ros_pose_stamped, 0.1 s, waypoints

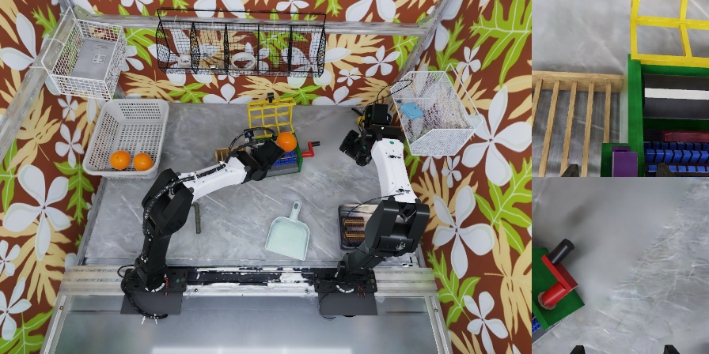R 387 -320 188, 43 10 -90, -44 -84 -31, 45. L 408 2 120, 73 11 -67, 18 -98 5, 45. Camera -161 -26 981, 49 -2 -87, 0 -100 2
right_pose: {position: {x: 0.3869, y: -0.3203, z: 0.1880}, orientation: {x: -0.938, y: 0.260, z: -0.199, w: 0.110}}
right_gripper: {position: 0.0454}
left_pose: {position: {x: 0.4084, y: 0.0016, z: 0.1204}, orientation: {x: -0.909, y: -0.094, z: -0.405, w: 0.016}}
left_gripper: {position: 0.0448}

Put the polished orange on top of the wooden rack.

right_pose: {position: {x: 0.3867, y: -0.3205, z: 0.1883}, orientation: {x: -0.938, y: 0.263, z: -0.197, w: 0.111}}
right_gripper: {position: 0.0456}
left_pose: {position: {x: 0.3905, y: -0.0014, z: 0.1419}, orientation: {x: -0.912, y: -0.093, z: -0.400, w: 0.016}}
left_gripper: {position: 0.0462}
